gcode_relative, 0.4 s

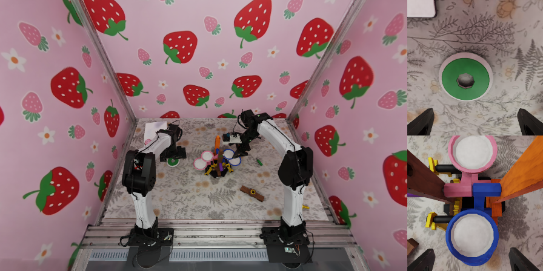R 375 -93 153, -7 49 -87, 99 11 -2, 82. L 380 233 59, 9 1 -100, 16 -99 0, 95. Camera -118 62 886, 63 0 -78, -1 -100 -1

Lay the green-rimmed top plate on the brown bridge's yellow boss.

T1 G91 G1 X0.0 Y0.0 Z0.0 A0.0 B0.0 C0.0 S81.7
T2 G91 G1 X11.6 Y9.4 Z-10.1 A0.3 B2.0 C-0.4 S95.6
